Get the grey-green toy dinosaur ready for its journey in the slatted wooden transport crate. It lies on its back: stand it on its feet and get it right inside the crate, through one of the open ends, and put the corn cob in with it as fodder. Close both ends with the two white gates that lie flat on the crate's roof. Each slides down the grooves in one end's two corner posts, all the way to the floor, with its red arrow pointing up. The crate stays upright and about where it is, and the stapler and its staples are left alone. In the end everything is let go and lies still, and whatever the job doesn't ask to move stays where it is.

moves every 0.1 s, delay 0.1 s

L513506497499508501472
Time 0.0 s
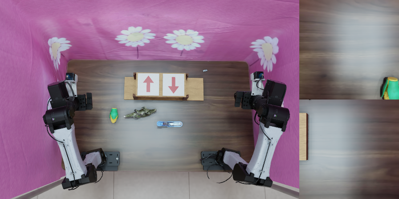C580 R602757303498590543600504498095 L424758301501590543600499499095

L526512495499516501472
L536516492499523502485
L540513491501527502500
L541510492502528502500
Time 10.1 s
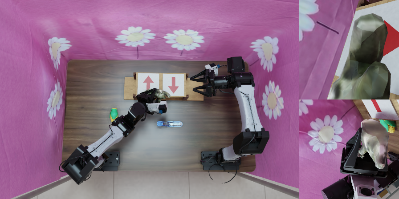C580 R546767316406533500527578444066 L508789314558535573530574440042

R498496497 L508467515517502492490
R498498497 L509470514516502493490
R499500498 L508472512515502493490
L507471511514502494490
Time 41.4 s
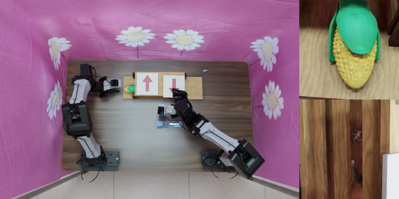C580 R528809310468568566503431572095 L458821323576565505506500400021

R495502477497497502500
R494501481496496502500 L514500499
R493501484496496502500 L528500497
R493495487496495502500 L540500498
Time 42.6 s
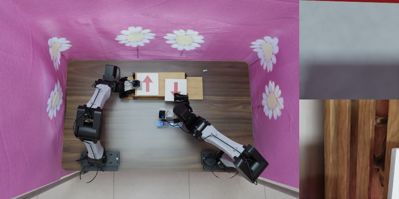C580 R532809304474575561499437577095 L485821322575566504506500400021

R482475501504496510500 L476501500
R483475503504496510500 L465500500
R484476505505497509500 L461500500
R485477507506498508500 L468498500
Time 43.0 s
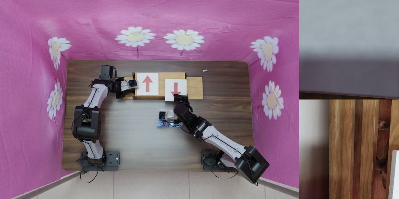C580 R530807303470575559499438579095 L475822322574567506509499400021

R489482507506500506500 L481497500501503498500
R492488506505500504500 L486497501501504497500
R496493505504500503500 L489499501501503497500
R498496504503501501500 L489500501500502497500
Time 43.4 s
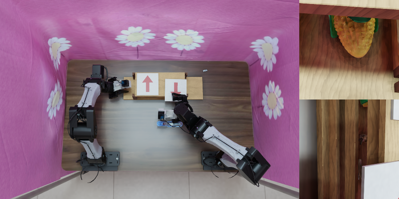C580 R527803304465571561501435576095 L469820322574567506508501400021

R500498503 L490502501499502497500
R502500501 L492502501499502496500
L493502502499502496500
R502501500 L493504501498501496500
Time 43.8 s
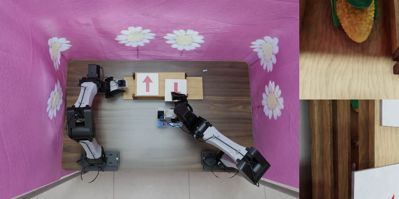C580 R527802305465570562502434575095 L465820322574567506507501400021

R502501500 L493504501498501496500
L496504501498501496500
L499503501499501496500
L501503501499501496500
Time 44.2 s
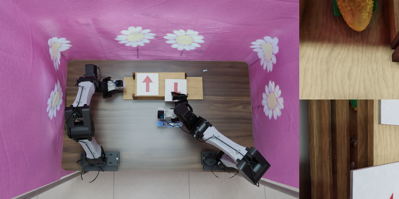C580 R527802305465570563502434575095 L463820322574567506507501400021

L502503502498501496500
L502503502498501496500
L502503502498501496500
L502503501499500497500
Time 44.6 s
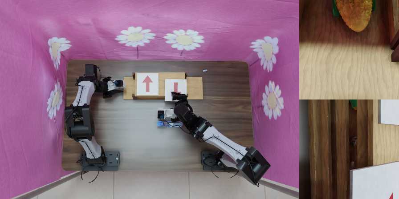C580 R527802305465570563502434575095 L463821322575566505506501400021

hold
hold
hold
hold
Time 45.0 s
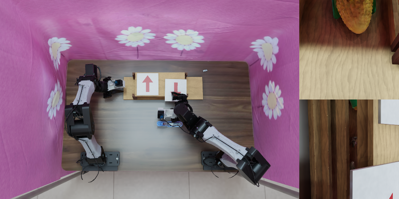C580 R527802305465570563502434575095 L463821322576565505506500400021

hold
hold
hold
hold
hold
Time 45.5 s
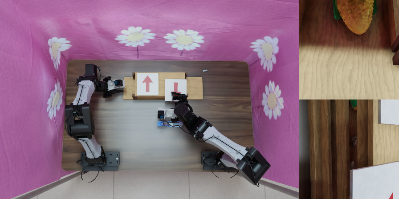C580 R527802305465570563502434575095 L463821323576565505506500400021

hold
hold
hold
R500499502505500500500 L497487499499500500540
R500496504510500500500 L494472499498499500540
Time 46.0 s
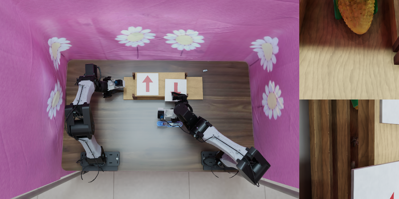C580 R527802305466570563502434575095 L463821323576565505506500400040

R500494506514500500500 L492459500498499500540
R499490510519500501500 L496457502495495501535
R498485514524501502500 L503460501491490502526
R498482516527501502500 L508469498485486502508
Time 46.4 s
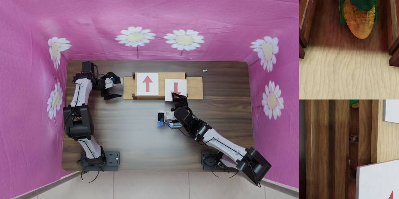C580 R528803305466563569499426567095 L461814323576565504510496401090

R497478517529502502500 L509476499482483502500
R497475518530502503500 L511480501481482503500
R497476518530502503500 L510480503481481504500
R498479516523502503500 L510480504481481505500
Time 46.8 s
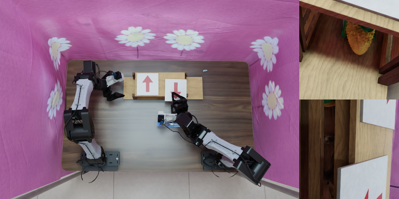C580 R528800307466543584498411545095 L465810322575566503526474407094

R498477514515502503500 L509479506482480505500
R497478511510501504500 L509480505482480505500
R498484508506501504500 L509481505482480505500
R499488507505502503500 L509481506483480505500
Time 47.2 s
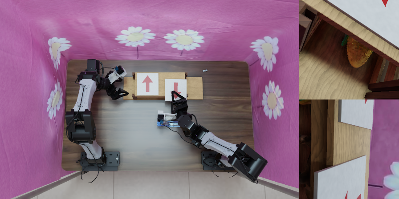C580 R527797309465534587498407535095 L468807323574568502542456421094

R499490506504502503500 L509480506483480505500
R499491506503502503500 L508480505483480505500
R500492506503502503500 L508479506483480505500
R499493505502501502500 L508479505484480506500
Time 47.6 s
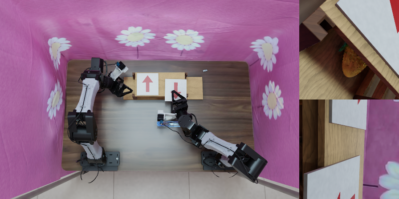C580 R527796310465532588499406534095 L472806323572570501556443440094

R499495504 L509479505484480506500
R498497502 L509480504483480506500
R499500502 L509480505483480505500
R500502501 L509481505483480505500
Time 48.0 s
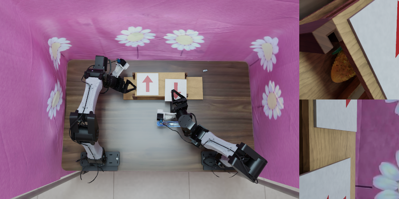C580 R526794310465530589501405532095 L475803324570572499566435463094

R501502500 L509484505483480505500
L511487504482480505500
L513491504482480505500
L519503504487485505500
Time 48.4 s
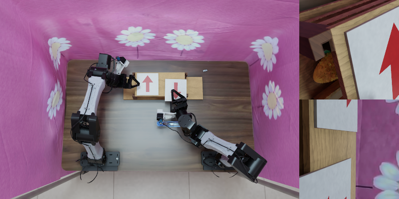C580 R526794311465530589500405532095 L479799324569572498572431488094

L522514504492489505500
L522520505496493505500
L518523506498495504500
L511517508500496504500
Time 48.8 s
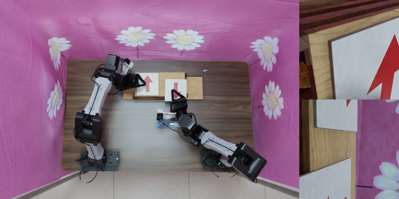C580 R526794311465530589500405532095 L487804323568573495573432500094

L505515509502497503500
L502513508503497503500
L501515506503498503500
L501514505503499504500
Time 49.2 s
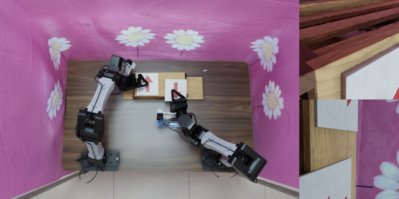C580 R526795311465530589500405532095 L488807323568573496573432503094

L502513506503499504500
L502512506503500504500
L501512505503499503500
L500512505503499503500
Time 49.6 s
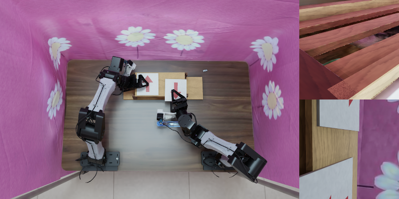C580 R526795310465531589500405533095 L489810324568573496573432502094

L500509504503499503500
L499509503502499505500
L498509503502499505500
L497509503501499506500
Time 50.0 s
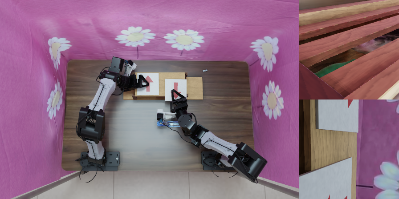C580 R526795310465530589500405533095 L489811324570572497572430501094

L497508503502499506500
L497508503501499506500
L498508502501499505500
L498508502501499505500
L497508502501499505500
L497507501501499505500
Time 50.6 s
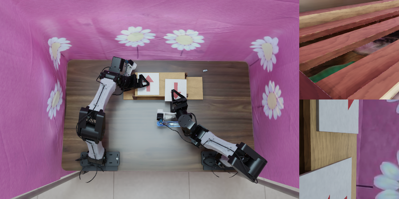C580 R526795310465530589500405533095 L490811325569572498572431501095

L496507500500499505500
L496507500500499505500
L496507500500499505500
L496508500500499505500
R499501502 L484506500500499505500
R498501505500501501500 L472504499500500505500
R498501505 L463504499499500504500
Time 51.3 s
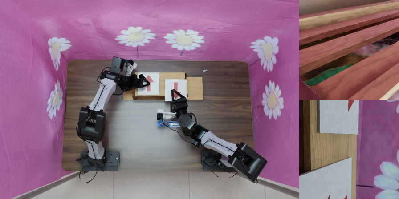C580 R527795311466530589500405533095 L490811325569572498572431500095

R497501504 L456504499499500504500
R496500503 L457504498499499504500
R496500503 L463504496499500505500
R497499502 L472504495499501505500
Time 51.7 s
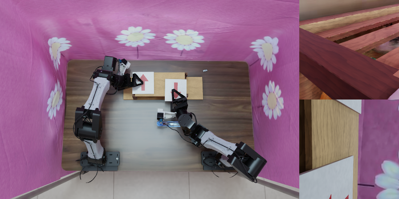C580 R527796311466531589500406533095 L480811326570572500572430501095

R498497502 L476503495499502505500
R498497501 L480504495499501505500
R499498501 L483504495499501504500
L488498496498500504500
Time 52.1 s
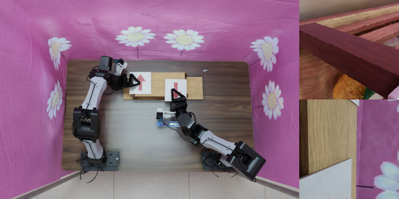C580 R526795312466530589501405532095 L478811326569572500572431499095

L490493495498500504500
L490492496498500504500
L491489496499500503500
L493486497
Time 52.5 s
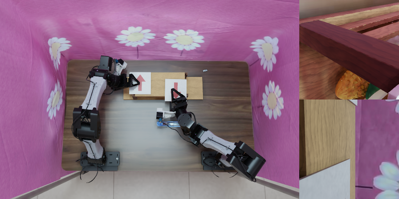C580 R526795312466530589501405532095 L477810325567574499574433500095

L494483497
L495481497
L496478498
L498476499
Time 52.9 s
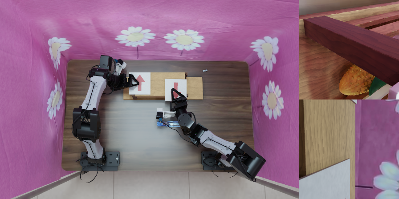C580 R526795312466530589501405532095 L476810325565576498576435502095

L498476499
L500477500502501497500
L501477501503501496500
L501477502504501496500
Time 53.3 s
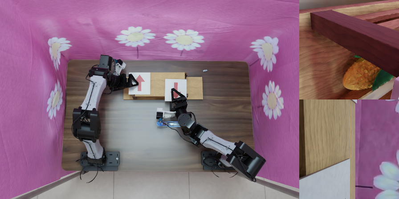C580 R526795312466530589501405532095 L475810324563577496578437503095

L502478502504501496500
L502478503504501495500
L502479503504501495500
L502482502504501495500
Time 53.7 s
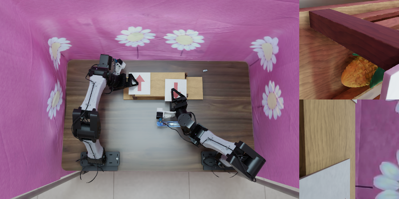C580 R526795312466530589501405532095 L475807325563577497577437502095

L502487500503500496500
L502494500
L502499500
L501503499
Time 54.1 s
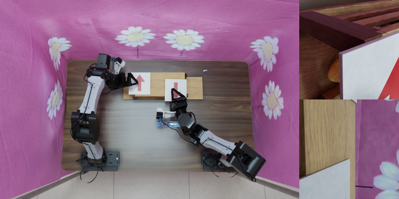C580 R526795312466530589501405532095 L475803325566575499575434500095

L500504499
L500504499
L499504499
L499504499
L499504499
L499504499
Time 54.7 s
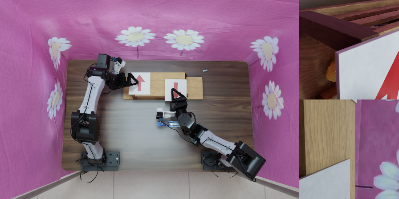C580 R526795312466530589501405532095 L476803325566575499575434500095

L499503500
L500502500
hold
hold
R500501500500500499460 L502498501499500493500
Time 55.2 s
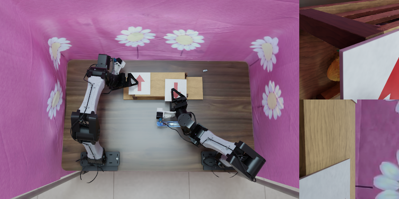C580 R526795312466530589501405532095 L475804324566575498575434501095

R500501500500500499460 L503495501499500486500
R500500500500500499460 L505492501499500479500
R500497500501500500460 L507491501500501475500
R500496500501500501460 L510491501500502473500
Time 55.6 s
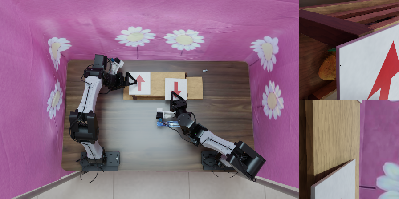C580 R526796312466531589500406533026 L475802325577564499564423503095

R500497500501500501474 L511489502501503472500
R500497500501500501492 L511488502501502472500
L511486502501502472500
L510486501501502479500
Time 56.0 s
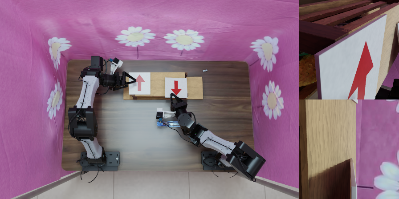C580 R526795312466530589501405532003 L477799325590544499544410503095

L509487501501501486500
R501485500500501500499 L507490500501501492500
R501470500499502501499 L505493500501501494500
R501460501499502502499 L504495500500501496500
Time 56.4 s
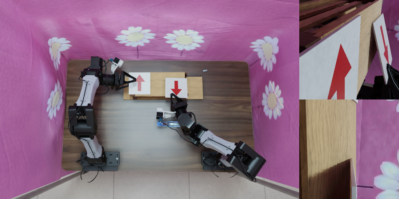C580 R526793311466531589500406533003 L479797326594535499535406501095

R503462506495508507499 L504496499500501497500
R508476507491513510499 L504497499
R511491508486517512499 L503497499
R514496507485520513499 L502498500
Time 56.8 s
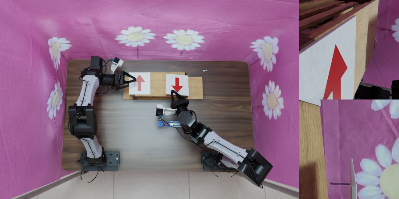C580 R526782313470532590512408537003 L479796326594533499533406501095

R515494508485521515499
R515493509485522516499
R515496509485522516499
R516500509484522516499
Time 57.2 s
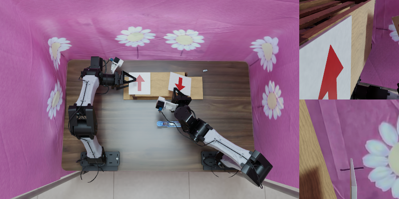C580 R529778316481540589533417545003 L479796326595532499532405501095

R516501508484522515499
R516500508484523515499
R515499507485522515499
R515499506485522516499
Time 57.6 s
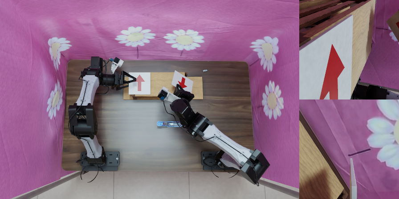C580 R532776319491551586555431547003 L479796326595532499532405501095

R516500505485522515499
R514500505484522515499
R512501504484521516499
R512501503484520516499
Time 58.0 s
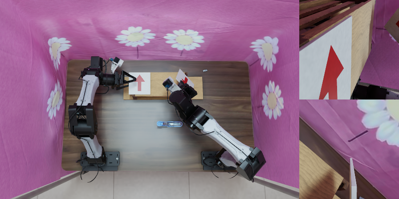C580 R536773323499560580574447541003 L479796326595532499532405501095

R512502502483520516499
R512502502483520516499
R511501501483520516499
R511502500483520515499
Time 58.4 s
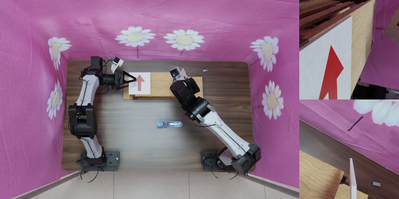C580 R539771326503571571589466531003 L479796326595532499532405501095

R510502500483519515499
R510503500483519515499
R510504499482519515499
R509503498482519515499
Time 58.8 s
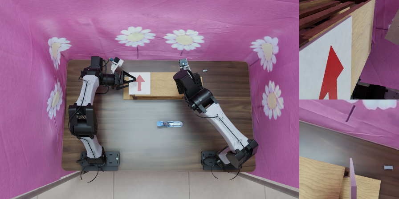C580 R542769329503580560597484516003 L479796326595532499532405501095

R507509496485515512499
R505514493488511508499
R503518492490507505499
R501518495491506503499
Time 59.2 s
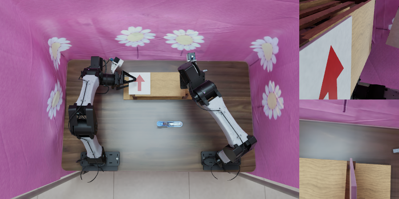C580 R544769329500585552600497505003 L479796326595532499532405501095

R502519497492505503499
R503519498493505502499
R502514497494504501499
R501512498495502500499
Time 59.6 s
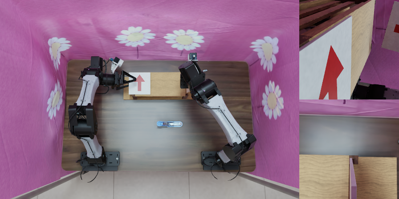C580 R544771329500587549600500501003 L479796326595532499532405501095

R501510498496501500499
R501509498497501499499
R501508498497501499499
R501508498497501499499
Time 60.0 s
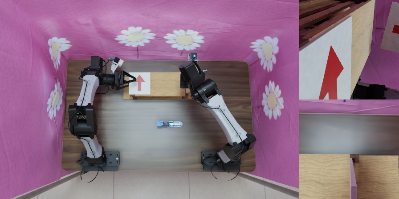C580 R544772329499588548600501500003 L479796326595532499532405501095

R501508498497501499499
R501507498497501499499
R501505498
R501502498
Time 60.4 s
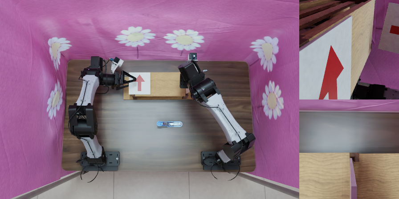C580 R544774329500589546600500499003 L479796326595532499532405501095

hold
hold
hold
hold
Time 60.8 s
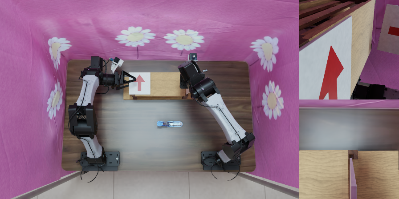C580 R544774328501589545600500499003 L479796326595532499532405501095

hold
R501501502502499500499 L500500500500500500460
R501504504503499501499 L500500500500500500460
R501503504503499501499 L500500500500500500460
R499496505505499502499 L500500500500500500460
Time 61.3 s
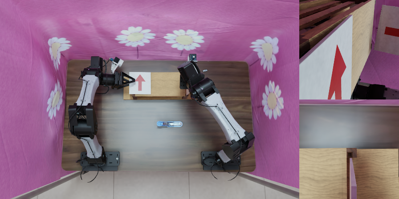C580 R545778328502590543600498498003 L479796326595532499532405501046

R498488505506498503499 L500500500500500500460
R497488505506498502499 L500500500500500500474
R497489505506498502499 L500500500500500500491
R498489505505499502499
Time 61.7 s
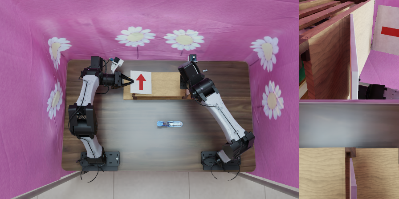C580 R545778328501589545600499499003 L479796326595532499532405501003

R499490503504499501499
R500491501503499501499
R501493500 L500491498500496500498
R501496500 L500483496500492500499
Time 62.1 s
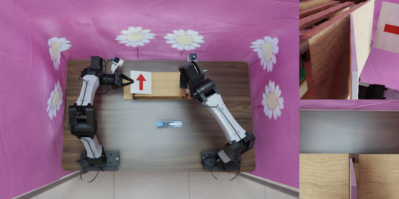C580 R545776329499588547600501500003 L479796326595532499532405501003

L500483492500485500499
R501502500 L500483491501479501498
R501503500 L501485496503475500498
R501502500 L502486503505473500498
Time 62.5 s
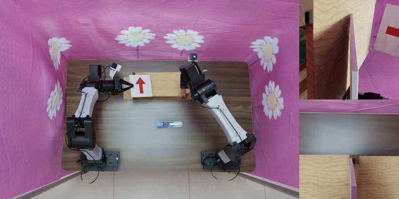C580 R545775329499587548600501500003 L479795319593533512532406511003

R500502500 L502487508505472500498
R500502500 L500487509505470500499
R500502500 L498487509505469500499
R500502500 L497487509505467500499
